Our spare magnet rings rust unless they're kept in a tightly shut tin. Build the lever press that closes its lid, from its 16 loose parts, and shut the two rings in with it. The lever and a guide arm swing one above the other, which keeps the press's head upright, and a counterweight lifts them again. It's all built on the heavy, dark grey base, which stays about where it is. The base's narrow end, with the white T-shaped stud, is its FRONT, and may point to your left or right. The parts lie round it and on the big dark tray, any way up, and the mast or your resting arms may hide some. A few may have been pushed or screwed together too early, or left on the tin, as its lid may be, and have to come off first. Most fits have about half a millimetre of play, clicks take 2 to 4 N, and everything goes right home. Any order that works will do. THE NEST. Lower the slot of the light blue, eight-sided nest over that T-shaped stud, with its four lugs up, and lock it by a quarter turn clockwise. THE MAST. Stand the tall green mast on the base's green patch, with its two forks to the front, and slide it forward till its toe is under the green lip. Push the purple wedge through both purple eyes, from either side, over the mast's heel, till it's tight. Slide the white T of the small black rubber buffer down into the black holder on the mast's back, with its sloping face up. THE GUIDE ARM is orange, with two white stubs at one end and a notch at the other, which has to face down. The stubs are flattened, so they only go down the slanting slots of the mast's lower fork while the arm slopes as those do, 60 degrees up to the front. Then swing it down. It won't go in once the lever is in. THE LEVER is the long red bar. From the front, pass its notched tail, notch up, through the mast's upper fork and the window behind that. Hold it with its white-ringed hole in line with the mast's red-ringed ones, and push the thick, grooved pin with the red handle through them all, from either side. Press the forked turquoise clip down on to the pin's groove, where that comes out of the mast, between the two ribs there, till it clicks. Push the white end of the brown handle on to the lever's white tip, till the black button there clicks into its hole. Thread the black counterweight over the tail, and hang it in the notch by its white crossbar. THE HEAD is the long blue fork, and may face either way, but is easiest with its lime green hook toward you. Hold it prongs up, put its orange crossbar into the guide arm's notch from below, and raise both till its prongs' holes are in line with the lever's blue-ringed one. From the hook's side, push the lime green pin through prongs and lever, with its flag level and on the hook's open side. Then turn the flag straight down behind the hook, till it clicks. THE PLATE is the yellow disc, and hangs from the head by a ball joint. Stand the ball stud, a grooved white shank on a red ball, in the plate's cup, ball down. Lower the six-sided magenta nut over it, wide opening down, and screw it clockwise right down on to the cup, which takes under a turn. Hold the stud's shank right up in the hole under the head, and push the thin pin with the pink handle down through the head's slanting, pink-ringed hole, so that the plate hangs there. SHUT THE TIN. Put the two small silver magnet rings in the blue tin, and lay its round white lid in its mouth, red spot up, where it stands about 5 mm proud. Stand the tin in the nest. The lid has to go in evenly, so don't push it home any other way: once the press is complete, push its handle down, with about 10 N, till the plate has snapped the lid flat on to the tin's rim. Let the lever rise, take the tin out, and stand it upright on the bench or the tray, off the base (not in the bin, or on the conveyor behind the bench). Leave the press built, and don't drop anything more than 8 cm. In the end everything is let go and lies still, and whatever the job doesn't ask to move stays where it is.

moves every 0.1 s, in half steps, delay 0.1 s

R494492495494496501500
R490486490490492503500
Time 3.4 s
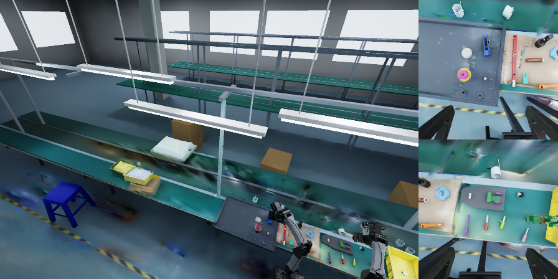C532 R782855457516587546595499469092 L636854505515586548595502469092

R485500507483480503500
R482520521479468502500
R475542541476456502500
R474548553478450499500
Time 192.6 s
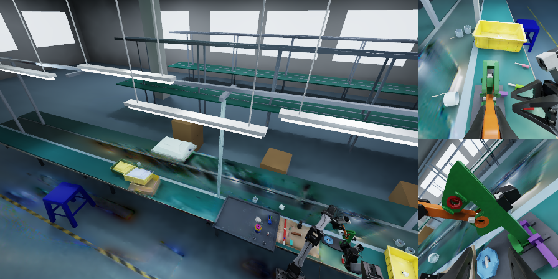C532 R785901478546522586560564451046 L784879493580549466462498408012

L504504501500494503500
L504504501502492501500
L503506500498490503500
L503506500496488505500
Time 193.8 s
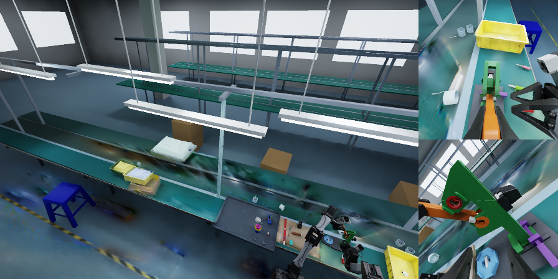C532 R785901478546522586560564451046 L784879493581549468465497406012

L505516504508510499500
L506514505507510498500
L510512500504506498500
L511512496501502498500
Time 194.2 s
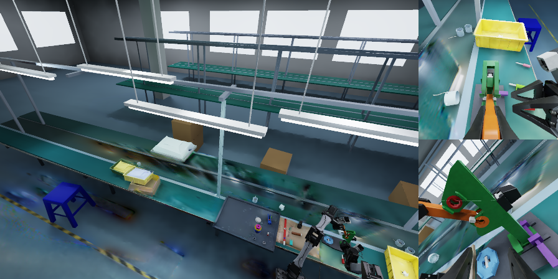C532 R785901478546522586560564451046 L784879493580550467463499407012

L511514496500498500500
L510516497498496499500
L507514498497494500500
L505512496495492504500
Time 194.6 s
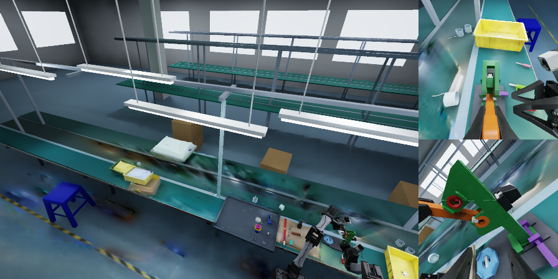C532 R785901478546522586560564451046 L784880493580550467463499407012

L506512495496494502500
L509516494498496503500
L509518494499498502500
L510520493500500503500
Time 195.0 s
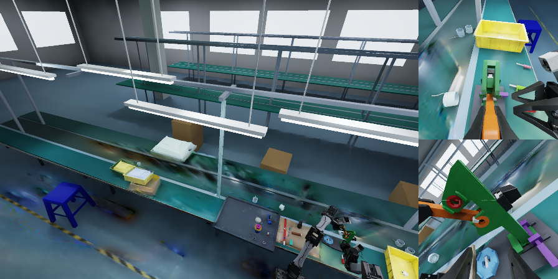C532 R785901478546522586560564451046 L784880493581549467463498407012

L510520493
L510520493
L510520493
L510520493
L509520494
L508520496
L505514496
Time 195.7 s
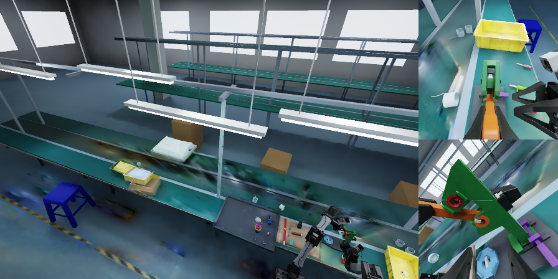C532 R785901478546522586560564451046 L785881493581549468463499407012

L500510500
L499508502
L499504502
L497504500
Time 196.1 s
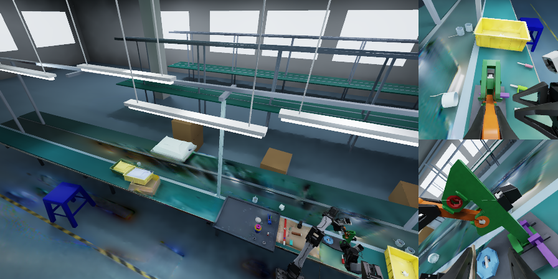C532 R785901478546522586560564451046 L786882492580550468464499407012

L499504502
L499504502
L497504500
hold
hold
L499504502
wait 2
L498502506498500499509
L496498512501498496500
L494500511499496494500
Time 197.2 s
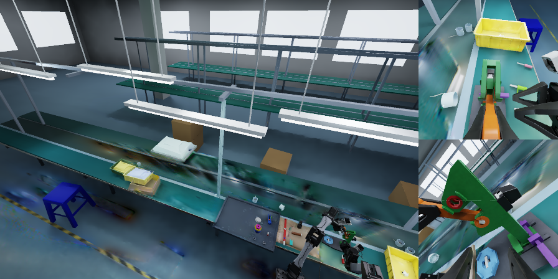C532 R785901478546522586560564451046 L786882492580550468464498407012

L494504508498496496500
L494504505498496499500
L491502508500494500500
L491504508503494500500
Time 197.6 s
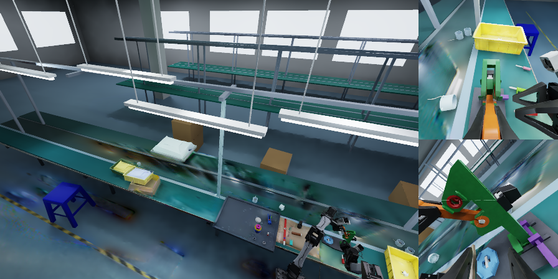C532 R785901478546522586560564451046 L785883493582545465462497408012

L490504510503492500500
L487506510503492500500
L487506510503492500500
L484508511502492501500
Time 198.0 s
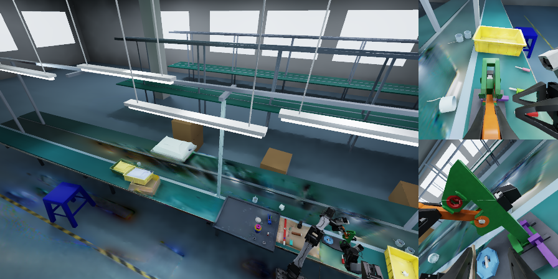C532 R785901478546522586560564451046 L785883493583542464461497408012

L484506511503492500500
L486496512505492496500
L488486509505494494500
L491474508507494490500
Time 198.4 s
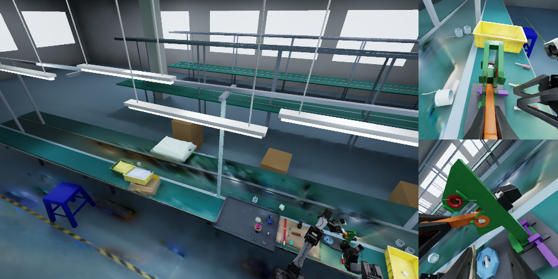C532 R785901478546522586560564451046 L782890494583542464463493407012

L493466510508494489500
L493464510508494489500
L493462510508494489500
L491462508507496488500
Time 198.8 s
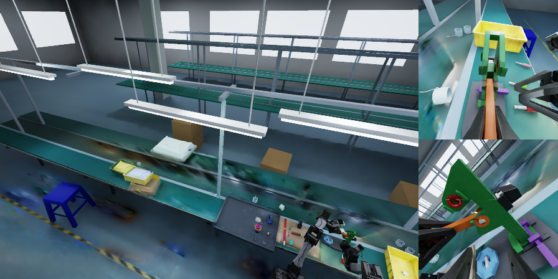C532 R785901478546522586560564451046 L781893494584540463463493407012

L491462508508496486500
L492462507507496488500
L492460507507494488500
L492458507507494488500
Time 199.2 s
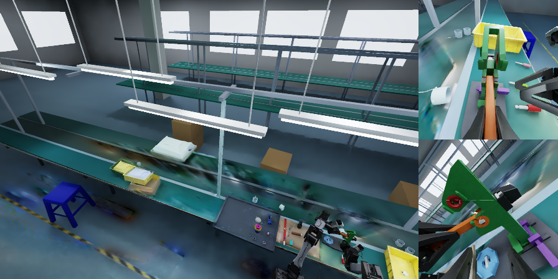C532 R785901478546522586560564451046 L781895495585537462462493408012

L492458507507494488500
L491454508507496488500
L490452510505496486500
L488452509505496486500
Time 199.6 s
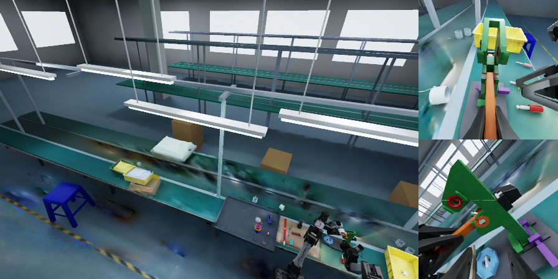C532 R785901478546522586560564451046 L780897494586535463463493408012

L487454510505496486500
L487454510505496486500
L487454510504496488500
L487456510504496488500
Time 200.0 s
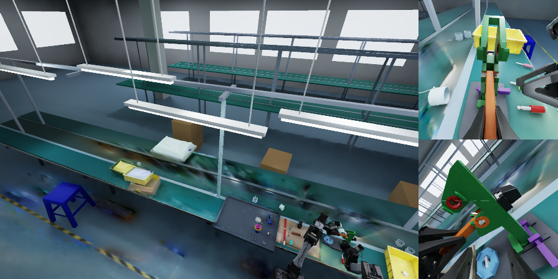C532 R785901478546522586560564451046 L780898494587532462462494408012

L486456512502496487500
L486458512502496487500
L483460513501496488500
L483462513501496488500
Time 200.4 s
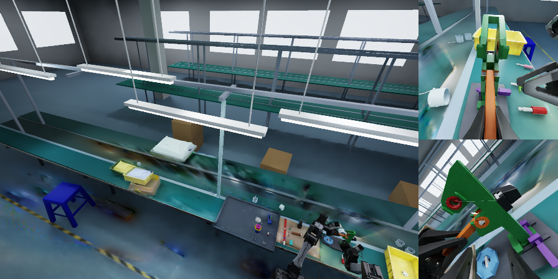C532 R785901478546522586560564451046 L780899494588529463462495408012

L483464513500496490500
L483466513500496490500
L482468514500496490500
L482470514500496490500
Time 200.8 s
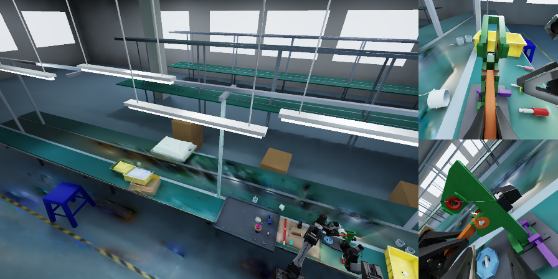C532 R785901478546522586560564451046 L780900494589526463462496407012

L484472515500496490500
L484474515499496492500
L483478517499498492500
L483480517499498492500
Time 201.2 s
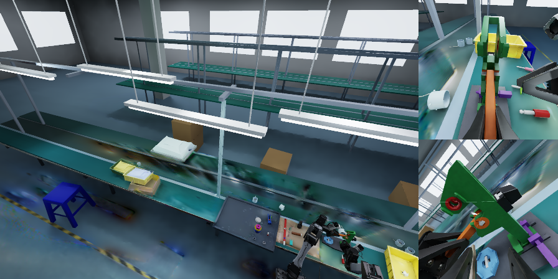C532 R785901478546522586560564451046 L780900494590524463463496407012

L483482517499498492500
L484484515499498492500
L484486515499498492500
L484490515496498492500
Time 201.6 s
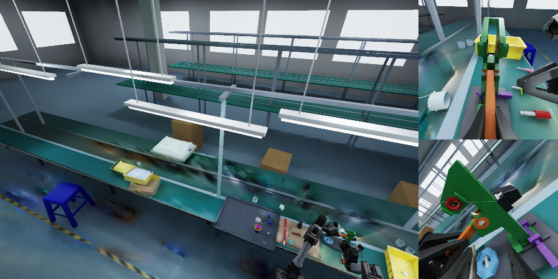C532 R785901478546522586560564451046 L780900494591521463463497407012

L484490515496498492500
L484492515498498493500
L484494515498498493500
L484496515496498495500
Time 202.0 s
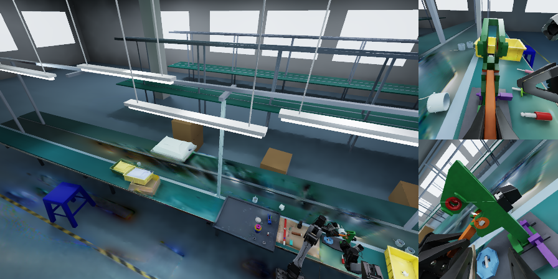C532 R785901478546522586560564451046 L780900494591518463463497407012

L484496515496498495500
L482500514495498496500
L482504514495498496500
L482502514
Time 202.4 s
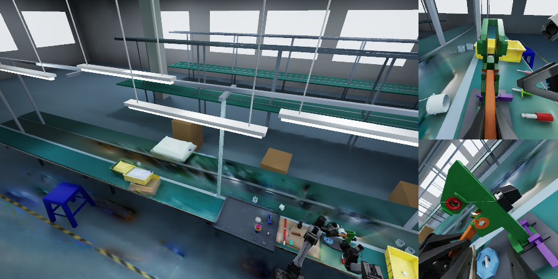C532 R785901478546522586560564451046 L780901494591516462462498407012

L482500514
L482500514494496501500
L482498514496496502500
L483498513
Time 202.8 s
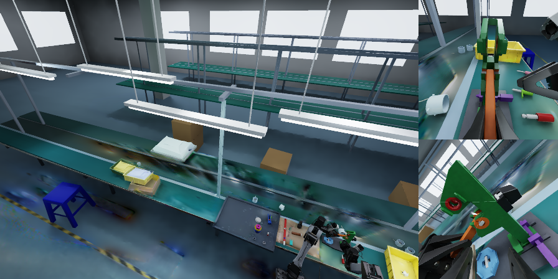C532 R785901478546522586560564451046 L780901494592515462462498407012

L483500513495498504500
L483500513
L484498511
L484498511
L486498512
L486498512
L486498512
L486498512
L487498510
L487498510
L487498510
L487498510
L490498510
L490498510
L490498510
L490498510
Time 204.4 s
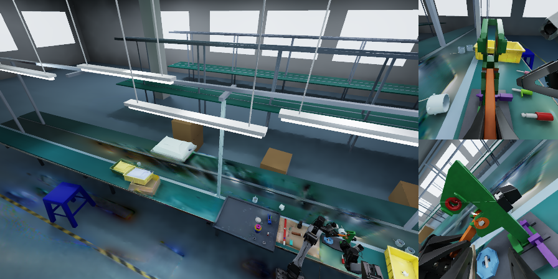C532 R785901478546522586560564451046 L779901494591514462462498408012

L490498510
L491498508
L491498508
L491498508
L491498508
L491498508
L491498508
L492498507
L494498508
L494498508
L494496508
L494498508
L494496508
L494496508
L494496508
L495496506
L495496506
L499498502499498502490
L502500497500500500490
L505502494500500500489
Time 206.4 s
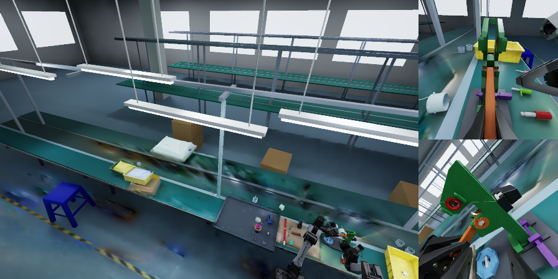C532 R785901478546522586560564451047 L779901494591514462462497408011

L504502495500500500489
L504502495500500500490
L504502495500500500532
L504502495499500502532
L506500495500500500523
L519488484506504495500
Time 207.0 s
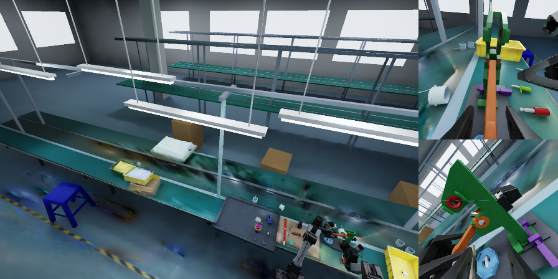C532 R785901478546522586560564451047 L776903497592516464464492407042

L523486479509506494500
L521486481509504494500
L518486486509504494500
L514486495509502494500
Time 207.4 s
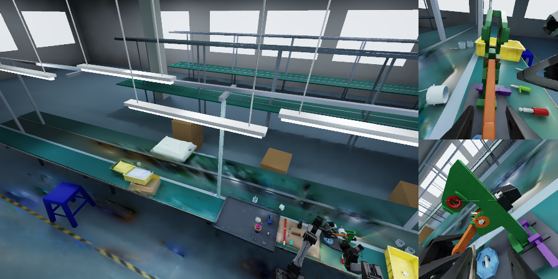C532 R785901478546522586560564451047 L777904495591516462463492407042

L508486506509500494500
L504486511508498493500
L503488510506498495500
L501494508505498496500
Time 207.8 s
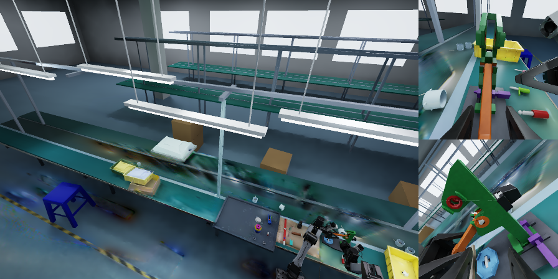C532 R785901478546522586560564451047 L778902494591515461462494408042

L500496507
L501498506
hold
hold
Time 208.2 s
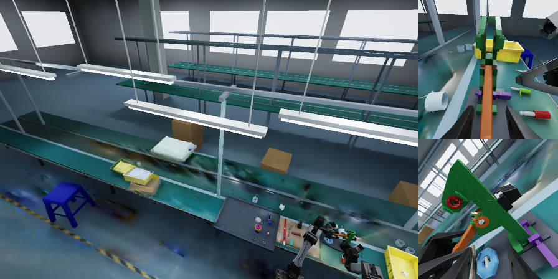C532 R785901478546522586560564451047 L779902494591515462462496408042

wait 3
L496502502
L492504504499500502500
L488504503
L485502504
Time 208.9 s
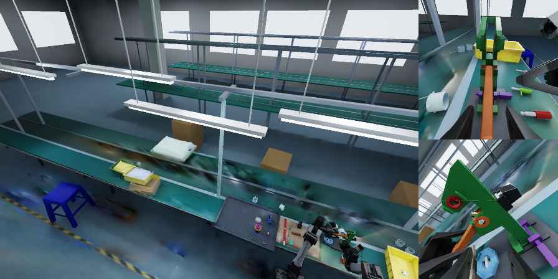C532 R785901478546522586560564451047 L779902494591514462462497408042

L476502505
L470502507495502504500
L459500512495502504500
L450498510491502506500
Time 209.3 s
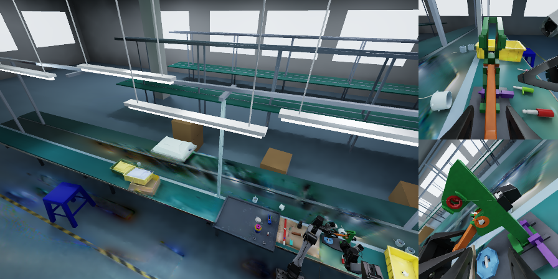C532 R785901478546522586560564451047 L778902496592515463463499407042

L448486509490502507500
L448476509488502506500
L442460512487498508500
L434444518488494509500
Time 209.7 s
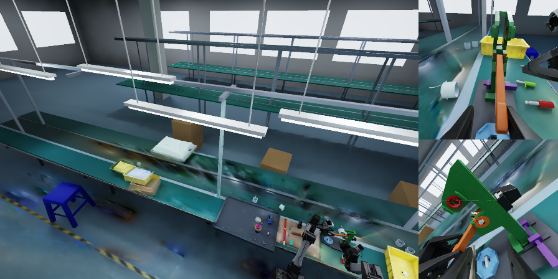C532 R785901478546522586560564451047 L773903502593516466466496406042

L423434523488488509500
L414436526487484510500
L415448524486482512500
R495500496497500500500 L415462524485480514500
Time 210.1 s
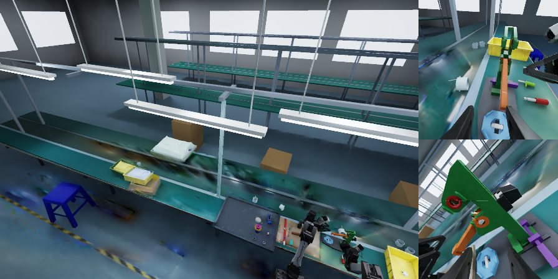C532 R785901478546522586560564451047 L763895509595518474474494404042

R489500494494500501500 L413472523485478514500
R486500492492502501500 L411478523484476515500
R488496493 L430482513486482512500
R482486507496502499496 L429482515489480512500
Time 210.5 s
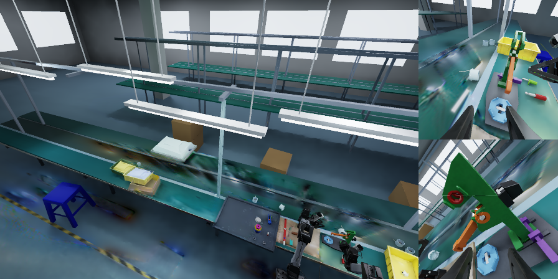C532 R783901477545524586560563451047 L752892516596522484486490401042

R477476518496500499500 L425484514489478512500
R467460531497496498500 L413484520487474510500
R481454526 L428482514490480507500
R476456532501500496500 L428484514491480508500
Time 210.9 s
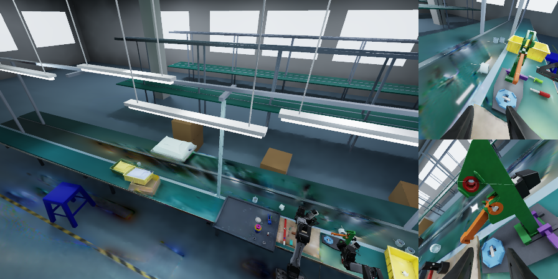C532 R778899480541527587563561452043 L742890523597526495499487401042

R467462538496498495500 L426488513490478507500
R452456552496494495500 L414488516488476509500
R470464540496498495500 L428486509491480506500
R470478537492500494500 L429486512491480506500
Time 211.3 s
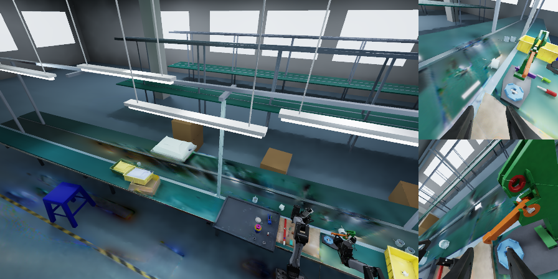C532 R770893487536525590567560456043 L732890529596528506511486402042

R461486539488500493500 L428488509491478506500
R446480550488496493500 L417490515491476506500
R465480537492498494500 L430490508492480504500
R466484532490500493500 L431488509493480502500
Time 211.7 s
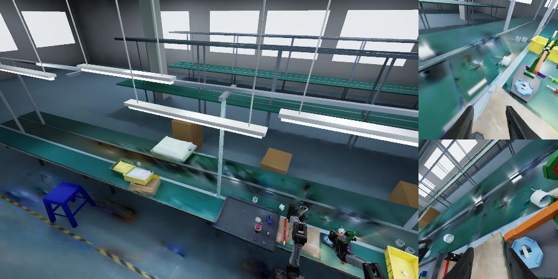C532 R762890494532528591570557458043 L721890535594531517523485404042

R458490534487500490500 L431490509493480502500
R438488546486496489500 L421488516495476504500
R459488535490500490500 L433486510494480501500
R463494530488502489500 L433484510496480502500
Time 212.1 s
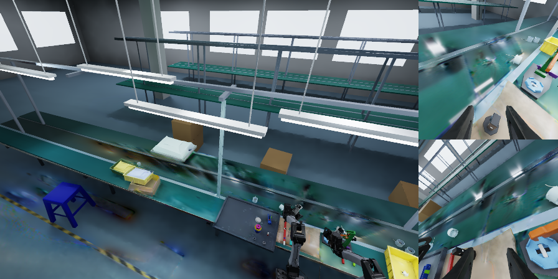C532 R752889501528531591574554459043 L711890541591532528533486407042

R456500530485500487500 L433484510497480500500
R438498541485498484500 L421482519498478499500
R456496530488500486500 L434480511498482499500
R459502525486500485500 L435478514500482497500
